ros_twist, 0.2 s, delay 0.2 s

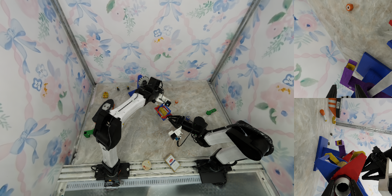R 264 -58 150, 56 82 -9, -7 16 99, 21. L 418 3 222, 62 -42 -66, -43 52 -73, 24. Camera -123 113 859, 62 -3 -78, -5 -100 1

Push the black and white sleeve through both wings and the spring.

right_twist: {linear: {x: 0.000, y: -0.002, z: 0.000}, angular: {x: 0.00, y: 0.00, z: 0.00}}
right_gripper: {position: 0.000}
left_twist: {linear: {x: 0.000, y: 0.000, z: 0.000}, angular: {x: 0.00, y: 0.00, z: 0.00}}
left_gripper: {position: 0.024}
